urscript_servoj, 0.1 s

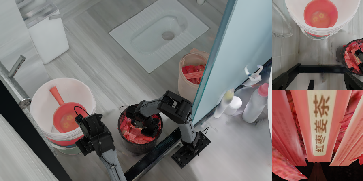R joints 21 108 50 -50 0 -2, 193 -145 160, -29 -12 -95, 39 -92 0, 1. L joints -15 77 98 -84 -8 -14, 273 167 506, 48 1 -87, 1 -100 0, 92. Camera -224 349 1874, 35 -31 -89, -66 -75 0
servoj([0.3715, 1.8826, 0.8721, -0.8738, 0.0036, -0.0288]) # right
rq_move(252) # right
servoj([-0.2665, 1.3383, 1.7172, -1.4617, -0.1344, -0.2433]) # left
rq_move(0) # left

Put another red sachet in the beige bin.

servoj([0.3698, 1.9494, 0.9718, -0.9057, 0.0088, -0.0277]) # right
rq_move(250) # right
